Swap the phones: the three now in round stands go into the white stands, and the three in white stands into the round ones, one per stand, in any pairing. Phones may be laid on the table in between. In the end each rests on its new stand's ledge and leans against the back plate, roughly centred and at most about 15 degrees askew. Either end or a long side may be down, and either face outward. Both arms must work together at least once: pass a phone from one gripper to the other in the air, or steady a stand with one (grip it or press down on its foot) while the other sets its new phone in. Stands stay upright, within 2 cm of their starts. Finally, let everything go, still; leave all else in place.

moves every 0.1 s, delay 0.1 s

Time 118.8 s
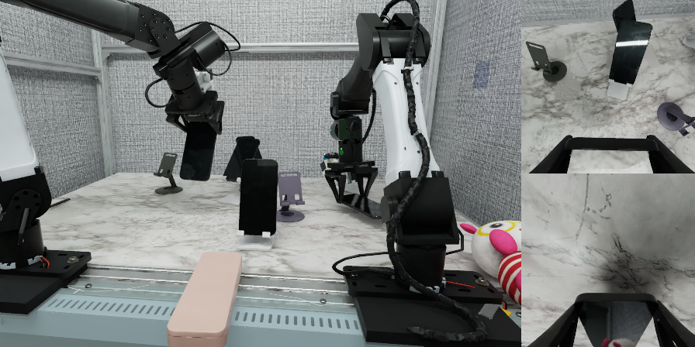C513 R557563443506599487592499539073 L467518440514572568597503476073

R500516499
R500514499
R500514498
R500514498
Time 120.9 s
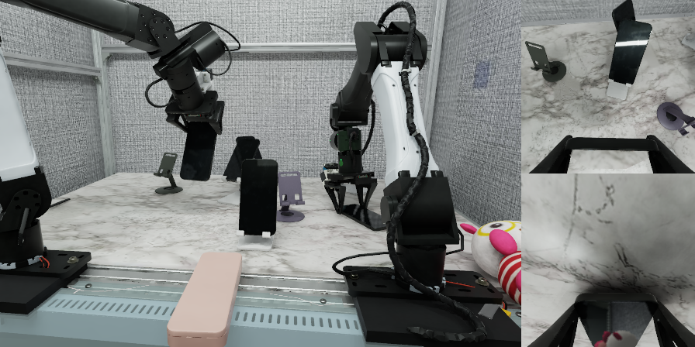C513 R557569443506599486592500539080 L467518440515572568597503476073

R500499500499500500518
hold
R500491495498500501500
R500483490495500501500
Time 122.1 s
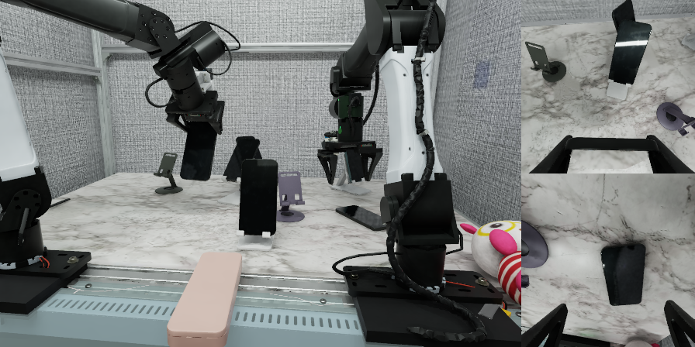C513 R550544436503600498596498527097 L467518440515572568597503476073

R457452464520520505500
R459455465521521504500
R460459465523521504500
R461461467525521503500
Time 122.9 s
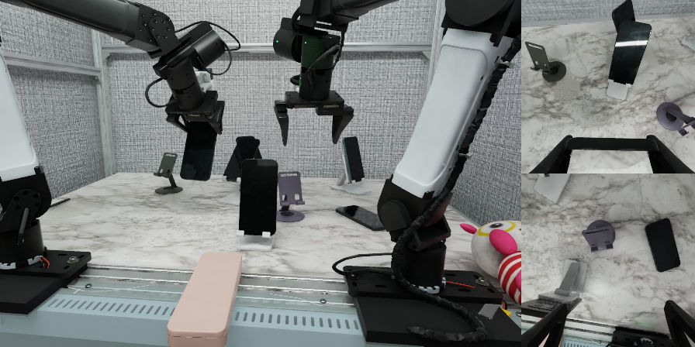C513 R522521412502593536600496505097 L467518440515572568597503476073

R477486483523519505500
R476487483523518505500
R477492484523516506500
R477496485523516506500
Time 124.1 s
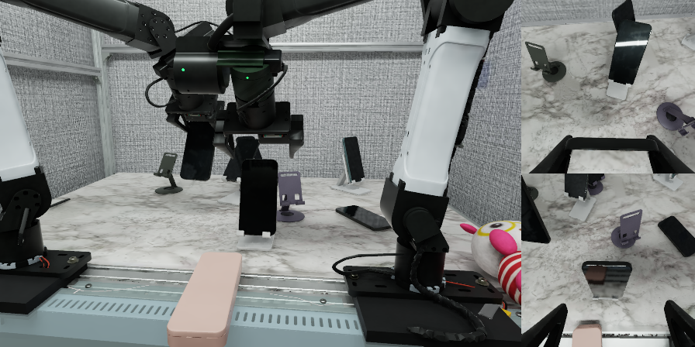C513 R499525393510573568599498487097 L467518440515572568597503476073

R497502500508503501500
R498503500508502500500
R498503500508502500500
R498502500508501500500
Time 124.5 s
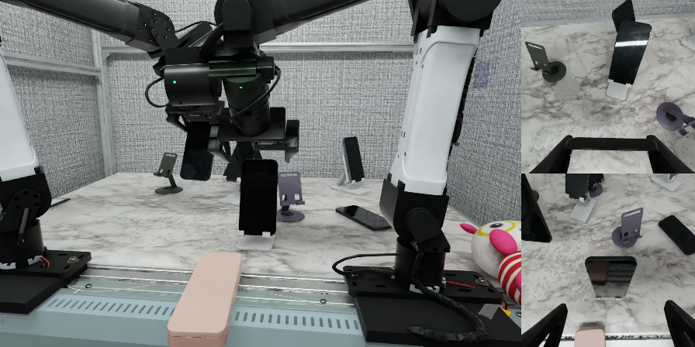C513 R497527391511571570599498486097 L467518440515572568597503476073

R498502501507501500500
R500500502506501500500
R502498504506501501500
R502497504506501501500
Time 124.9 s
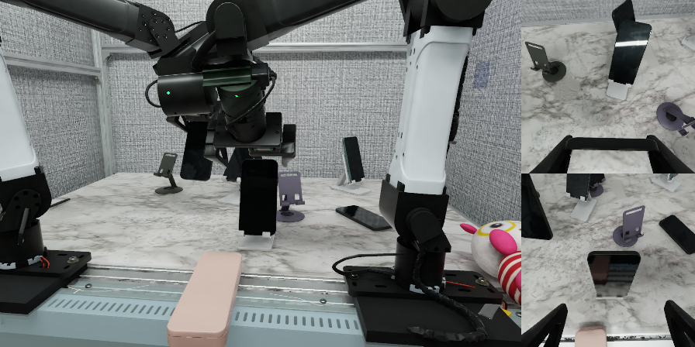C513 R496528391512570571599498485097 L467518440515572568597503476073

R503497504505501501500
R502497504505501501500
R502497503504500501500
R501497502503500501500
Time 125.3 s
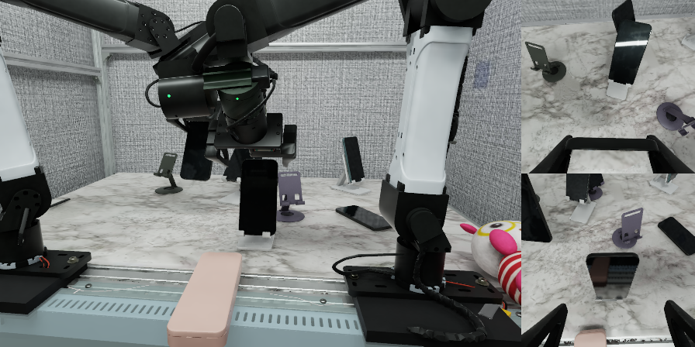C513 R497528391513568573599498485097 L467518440515572568597503476073

R500497501
R499497501
hold
hold
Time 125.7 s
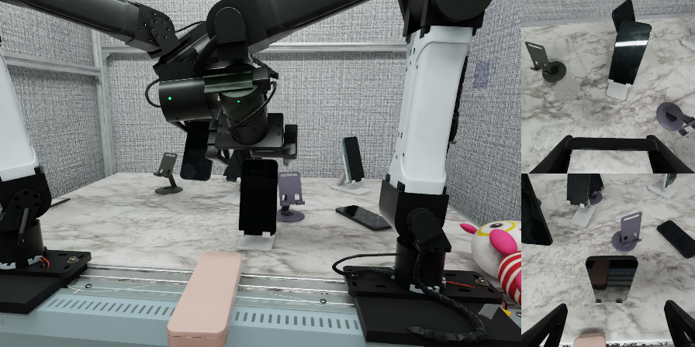C513 R497527392513566574599498485097 L467518440515572568597503476073

hold
R496505510500499502500
R492511519500497504500
R495516525500498502500
R498516526
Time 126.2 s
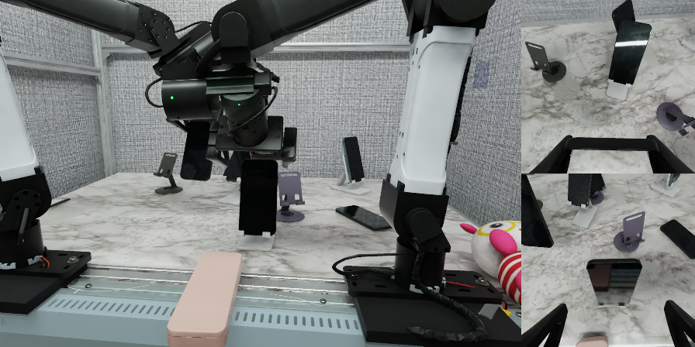C513 R497530396511566574599500484097 L467518440515572568597503476073

R497512522
R496510518
R497508516500498501500
R499508515500499500500
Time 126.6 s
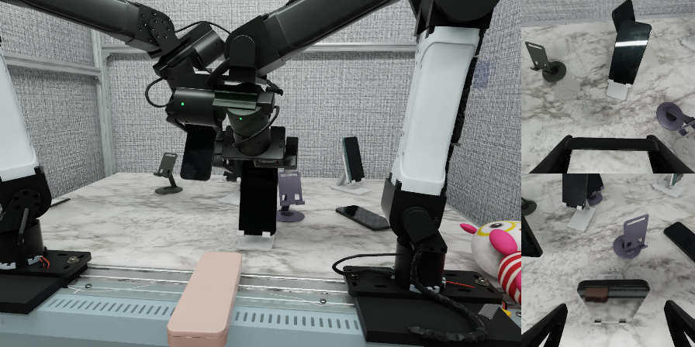C513 R498534401511566574599500485097 L467518440515572568597503476073

R501508512
R501506509
R498504506
R498502504
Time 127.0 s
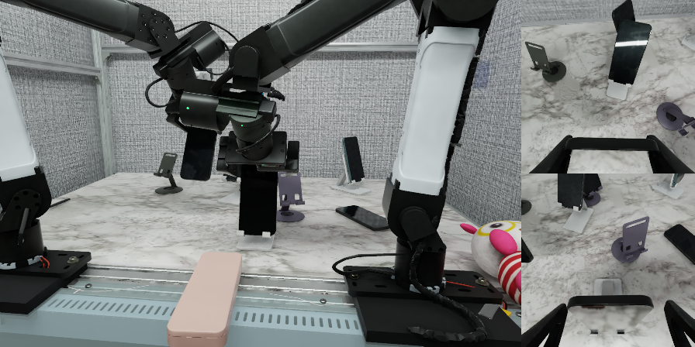C513 R500536404513566574599499484097 L467518440515572568597503476073

R497501503499500501496
R498502503499500500495
R499502503499500500494
R499502503
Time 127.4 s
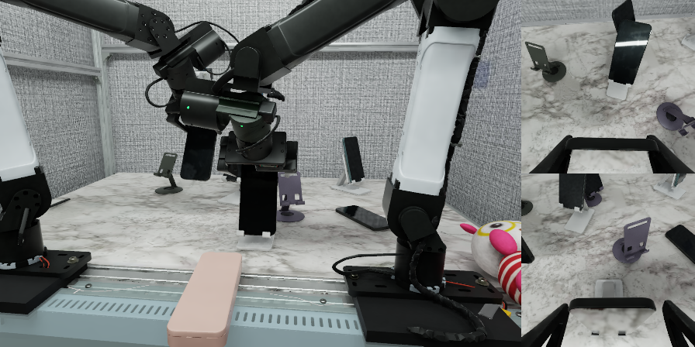C513 R500536405512566574599499485092 L467518440515572568597503476073

R498502502499500500495
R498502501
R498502500499500500486
R499502500499500500486
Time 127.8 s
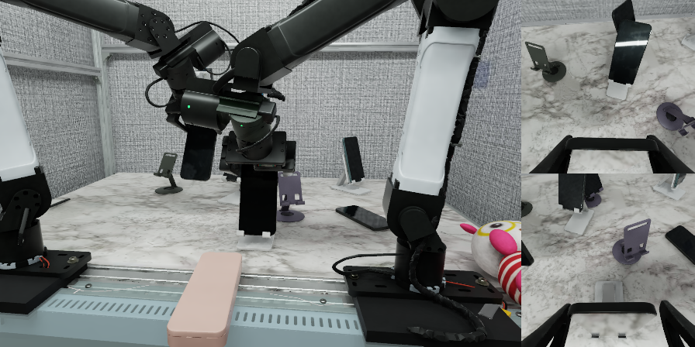C513 R499535405512566575599499484078 L467518440515572568597503476073

R499502500499500500486
R500502500499500500486
R500501500499500500486
R500501500499500500493
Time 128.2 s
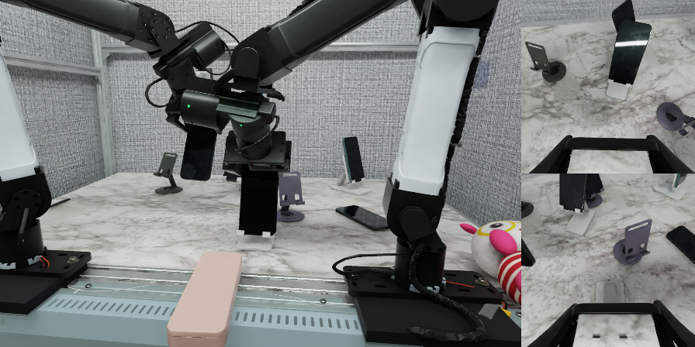C513 R499535405512565575599500485073 L467518440515572568597503476073

R500501500499500500493
R500501499499500500493
R500497500
R500494500501500500490
R500491501
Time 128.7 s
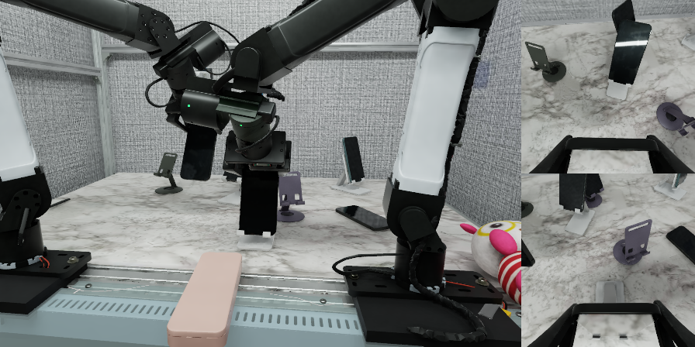C513 R499535406512566574599499485073 L467518440515572568597503476073

R500487501502500500490
R499484502503500500490
R498481503504500501490
R498483503505500501490
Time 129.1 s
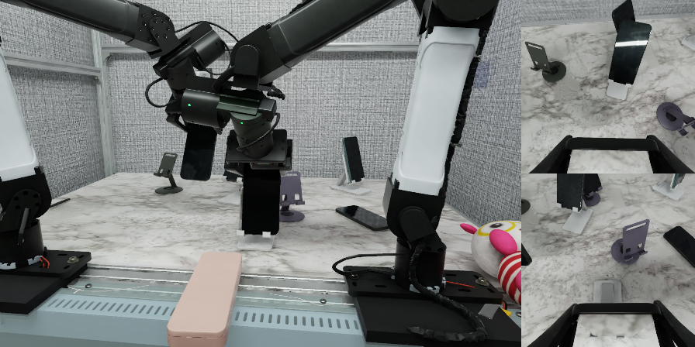C513 R500535405513566574599497485073 L467518440515572568597503476073

R498485503505500501490
R498486503505500501490
R498486503505500502490
R497486503505500502490
R497486503505500502490
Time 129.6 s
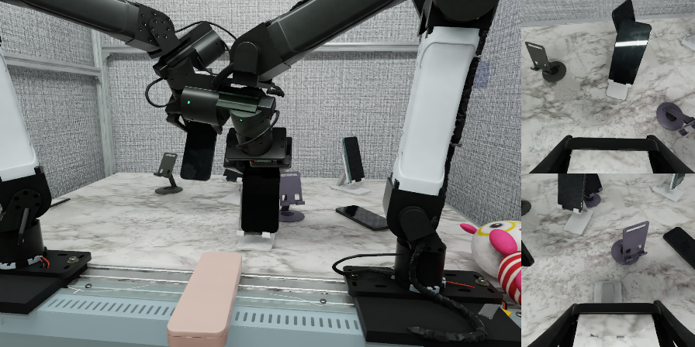C513 R500534405513566574599497485073 L467518440515572568597503476073

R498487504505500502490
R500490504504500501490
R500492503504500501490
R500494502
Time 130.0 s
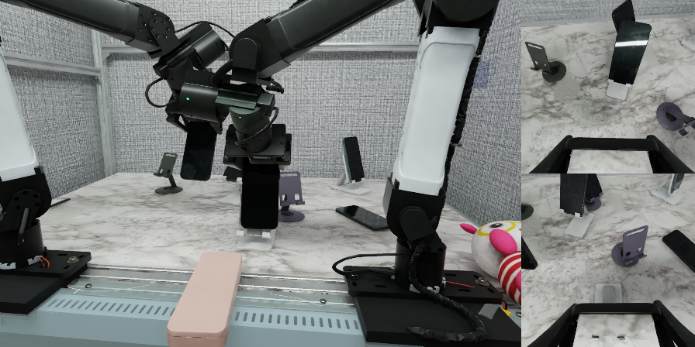C513 R500532406513565575599498484073 L467518440515572568597503476073

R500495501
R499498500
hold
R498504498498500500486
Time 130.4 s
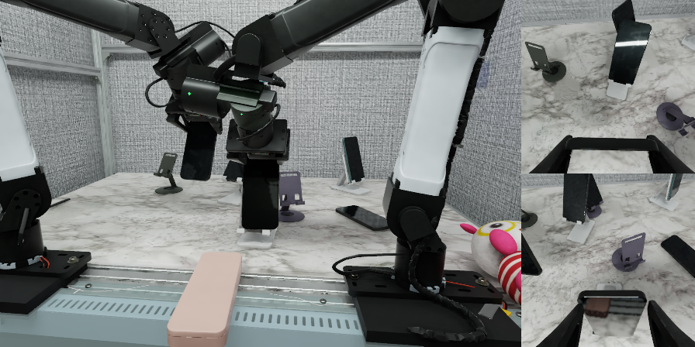C513 R500529407513562577599500484062 L467518440515572568597503476073

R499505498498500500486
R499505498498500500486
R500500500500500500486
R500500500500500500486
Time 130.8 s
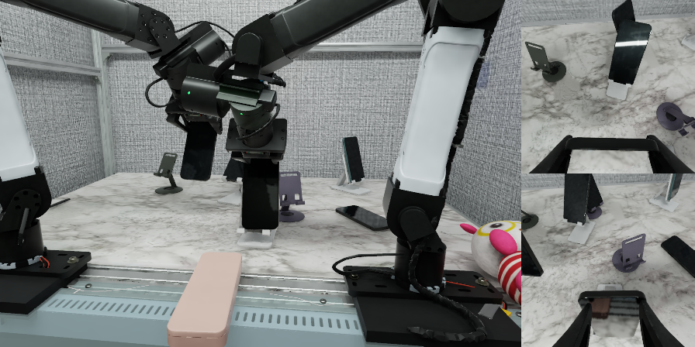C513 R500529407513562577599500484040 L467518440515572568597503476073

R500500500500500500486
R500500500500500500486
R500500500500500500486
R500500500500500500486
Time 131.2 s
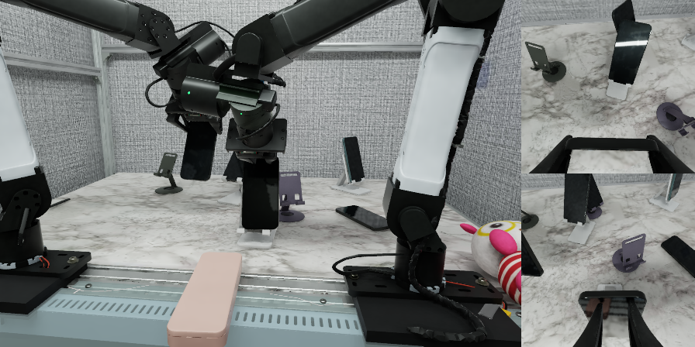C513 R500529407513562578599500484018 L467518440515572568597503476073

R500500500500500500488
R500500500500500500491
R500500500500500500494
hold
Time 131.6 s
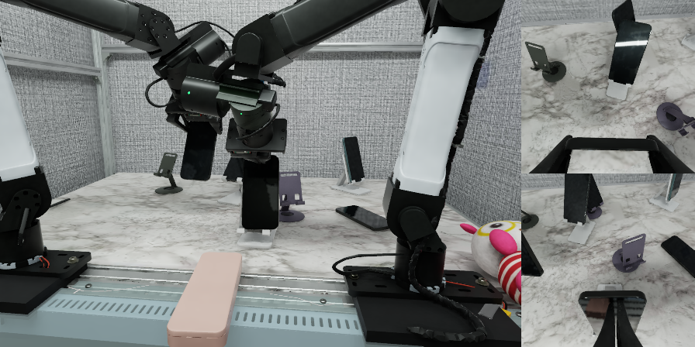C513 R500529407513562578599500484000 L467518440515572568597503476073

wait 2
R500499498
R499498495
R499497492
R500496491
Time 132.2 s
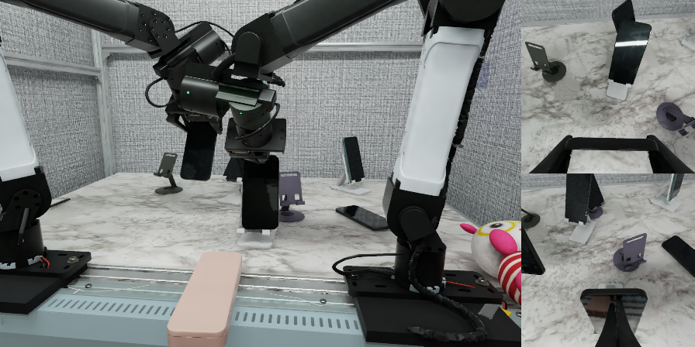C513 R498529405511562578599501486000 L467518440515572568597503476073

R502498493
R503500494498502498540
R503501493495502497540
R502503493493502496540
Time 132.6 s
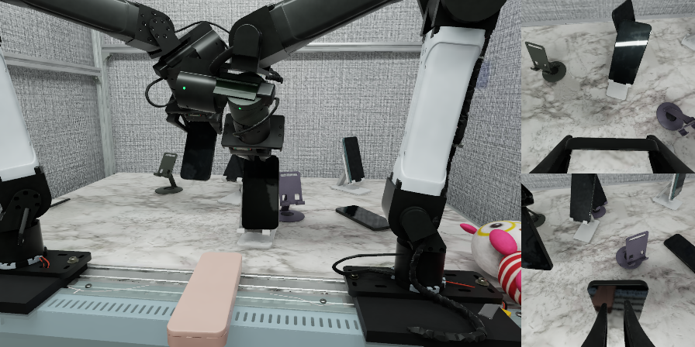C513 R498527404511562577599501485042 L467518440515572568597503476073

R502507492490502496540
R503511492489502495540
R504512492488502495532
R504511494490502496516
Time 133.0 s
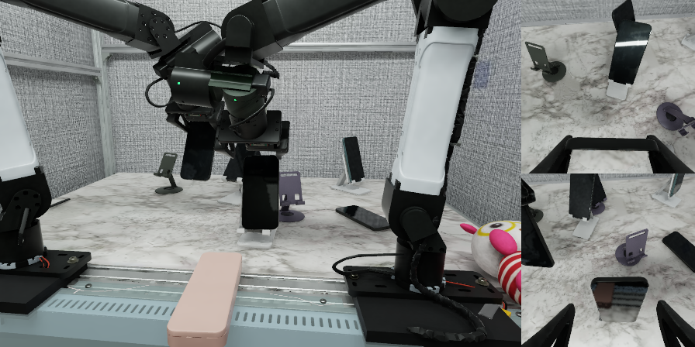C513 R497527403512566574599499485091 L467518440515572568597503476073

R504510495491502497507
R505510496493502497500
R505509497494502497500
R505509498495502497500
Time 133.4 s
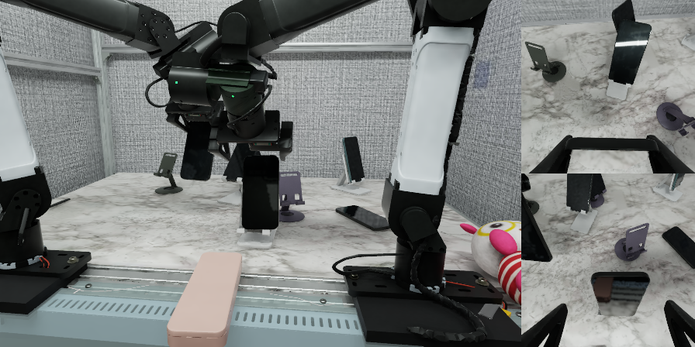C513 R497527402513569571599497485097 L467518440515572568597503476073

R505508498495502498500
R504506499496501498500
R503504499
R501502499
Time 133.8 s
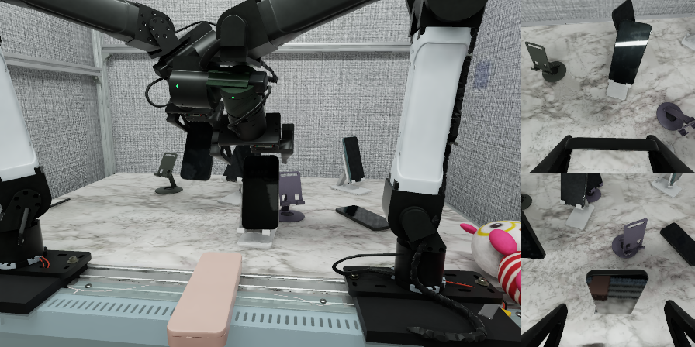C513 R498529401515571568599495484097 L467518440515572568597503476073

hold
hold
hold
hold
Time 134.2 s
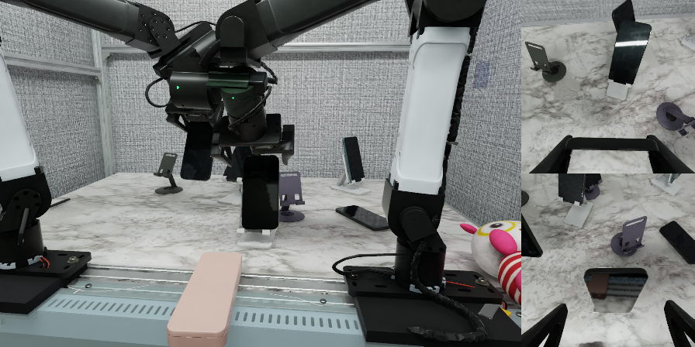C513 R498530401515572568599494484097 L467518440515572568597503476073

hold
R498504509501499501500
R496509517502498502500
R500514521
R505517519501499500500
R503512512
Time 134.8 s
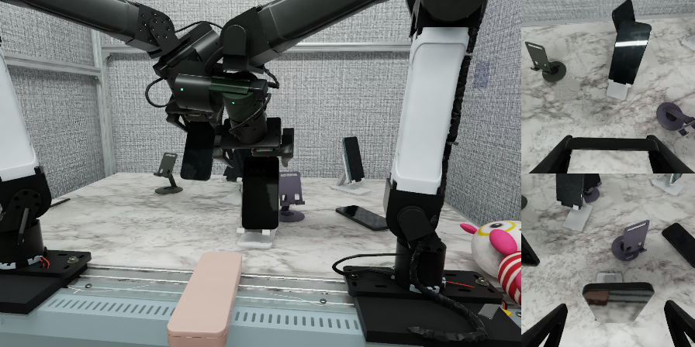C513 R499533407517572568598494482097 L467518440515572568597503476073

R501506507
R500505504500498500500
R502506502
R502505501
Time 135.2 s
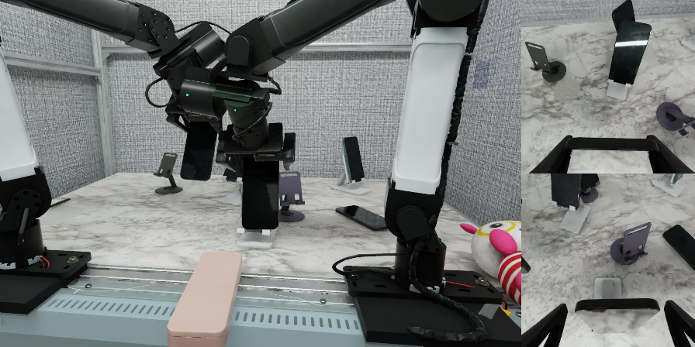C513 R499534409516571568598495482097 L467518440515572568597503476073

R501505500500499500496
R502505500500499500495
R502505500500499500494
R502505500
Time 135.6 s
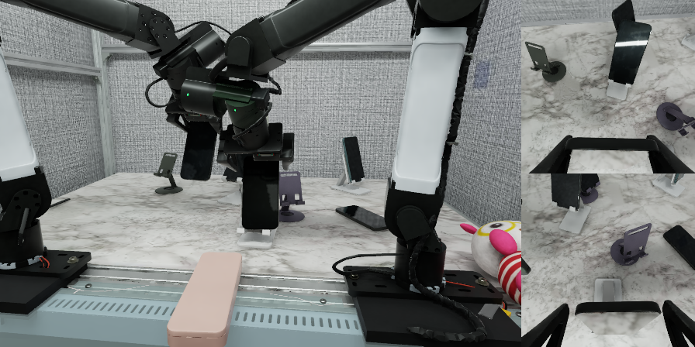C513 R500534409516571568598494483092 L467518440515572568597503476073

R501503500500499500495
hold
R500499501500500501486
R501498500500500501486
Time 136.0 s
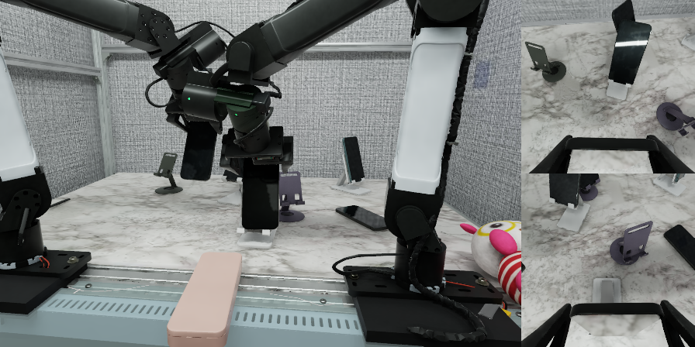C513 R500535409516572568598494483078 L467518440515572568597503476073

R501498500500500501486
R501498500500500500486
R500498500501500500486
R500498500501500500493
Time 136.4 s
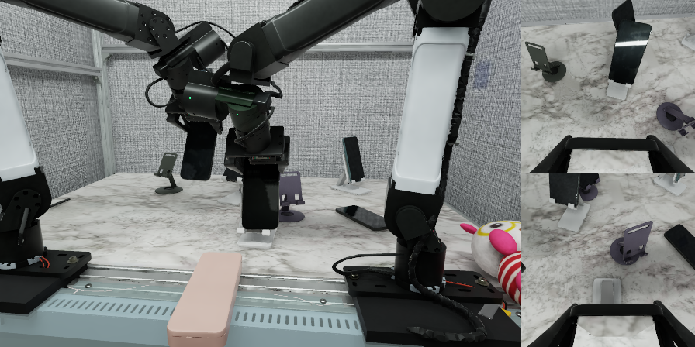C513 R500535409516572568598494483073 L467518440515572568597503476073

R500497501501500500493
R500497501501500500493
R500494501
R500491502
R500488503503500500490
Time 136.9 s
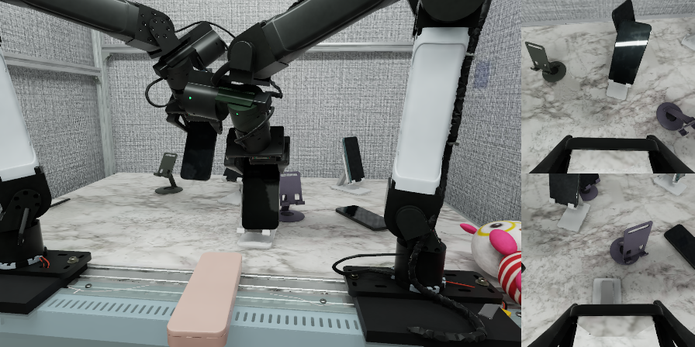C513 R500535409516572568598494483073 L467518440515572568597503476073

R499484504503500500490
R498482505504500500490
R497480506505500501490
R497482506505500501490
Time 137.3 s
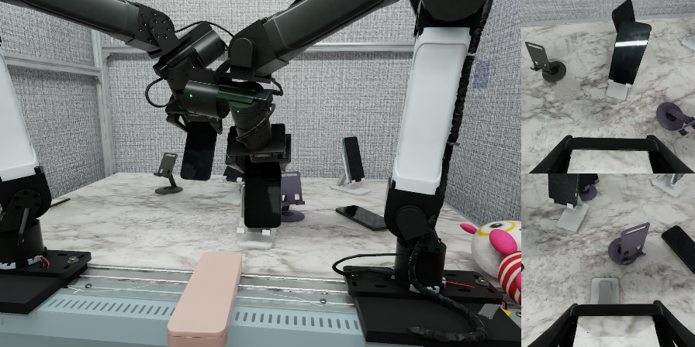C513 R500534409516572568598493484073 L467518440515572568597503476073

R498484506505500501490
R498486506505500501490
R498487506505501501490
R498487506505501501490
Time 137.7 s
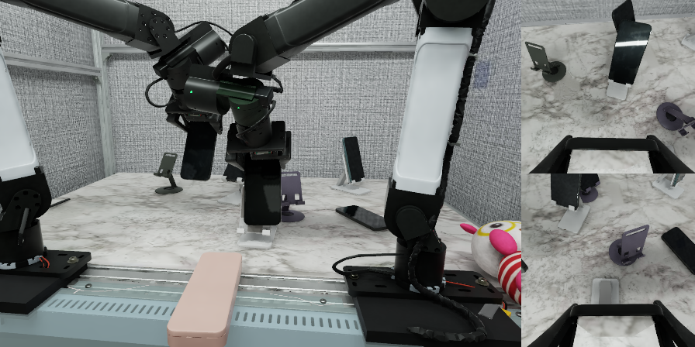C513 R500533409516572568599493484073 L467518440515572568597503476073

R498488506505501501490
R498489505504501501490
R499492504503501500490
R500496502
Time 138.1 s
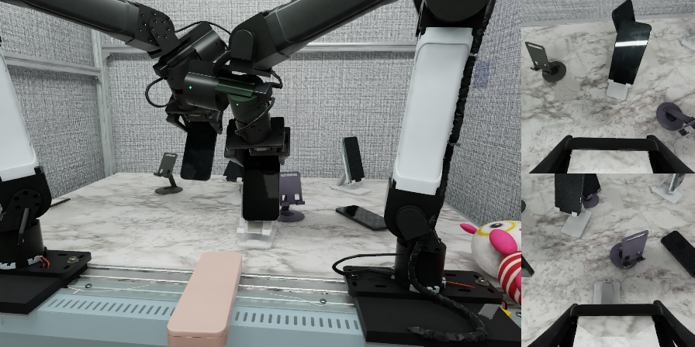C513 R500530410515569570599495484073 L467518440515572568597503476073

hold
hold
hold
hold
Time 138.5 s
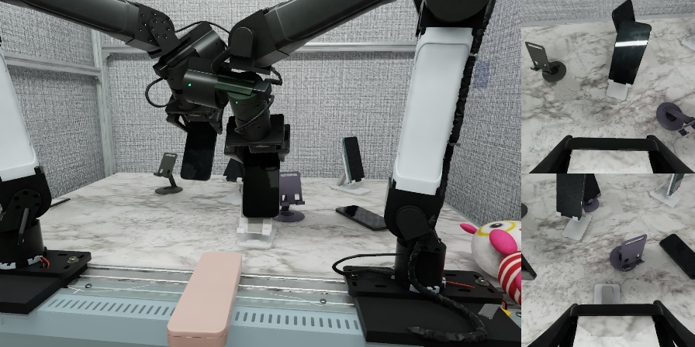C513 R500530410516569571598494484073 L467518440515572568597503476073

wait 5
R502496500501500499490
R505490501502501497490
R504483499503500497490
R502478498503499497490
R498476495502496498490
R496475492500492498490
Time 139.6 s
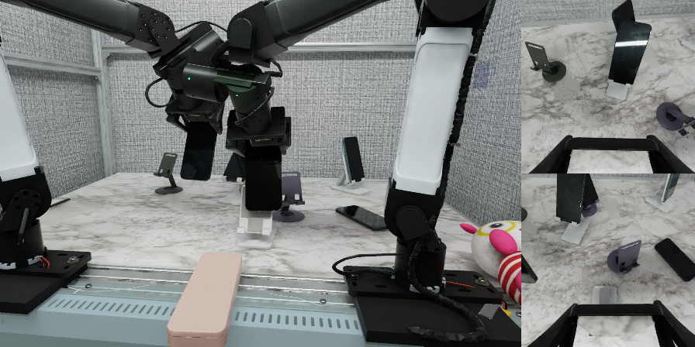C513 R501525410518567572598492483073 L467518440515572568597503476073

R501472495499488499490
R507469499498485500490
R517469507497484502490
R522471513497483503490
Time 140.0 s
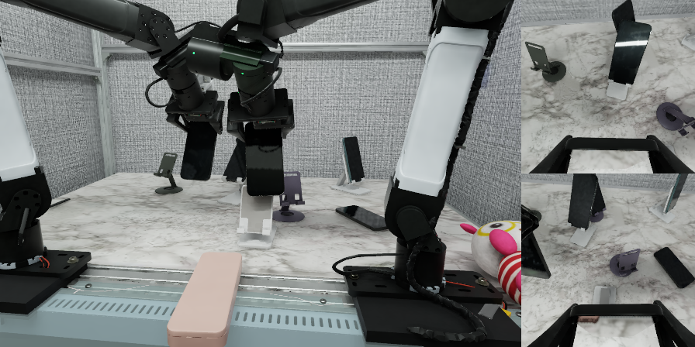C513 R503515410510567574600493493073 L467518440515572568597503476073

R514483510497486502490
R512492512497483501490 L497501493499498500490
R510498516498480501490 L493501487499495501490
R510500518498481503490 L491502485499493502490
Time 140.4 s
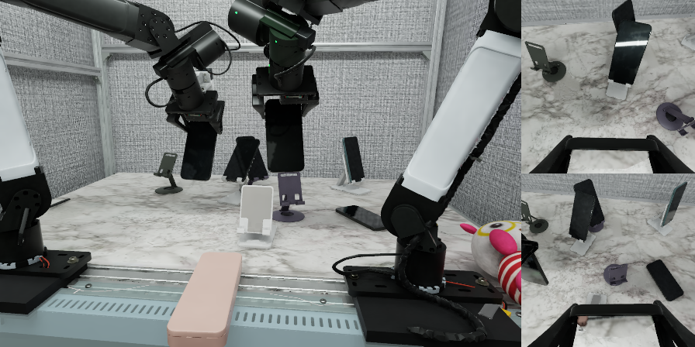C513 R513509416503567574600494500073 L467518439515572568597502477073

R512496519502483505490 L492500479500493502490
R509495521504483506490 L492496476500493502490
R512499524505485505490 L493494472501493501490
R505497521505486505490 L492492477501494501490
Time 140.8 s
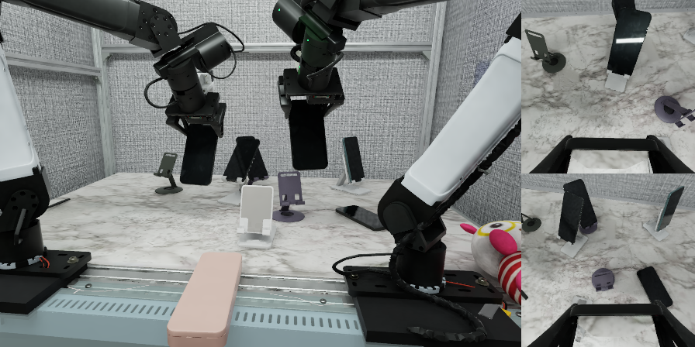C513 R527509422500568574600495504073 L469520431512574567598503480073

R501497520506485506490 L495489474503494500490
R501496522508485506490 L500487470503495499490
R506497524509487507490 L505486463504496499490
R505496523509488506490 L509489463504496499490
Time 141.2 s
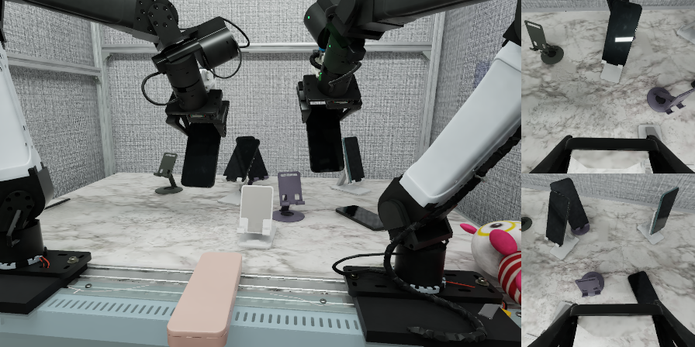C513 R536512427498568574600495507073 L474516419515572568598499479073

R500494521509488506490 L510494467504495501490
R497493520509488506490 L511499470505495503490
R491491516509489506490 L514505473505494504490
R486490513508490505490 L516506475507494504490
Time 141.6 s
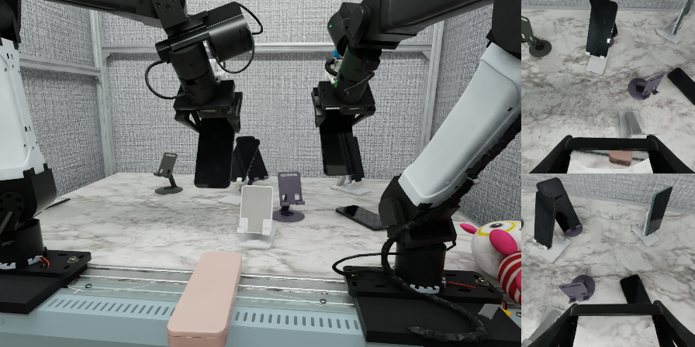C513 R541513430497567574600496508073 L481516409517571569598498478073

R482489510508490505490 L517506478507494504490
R483489510508491505490 L516506483508494504490
R484489510508492505490 L512505488509494504490
R485490509507492505490 L507504493509494504490
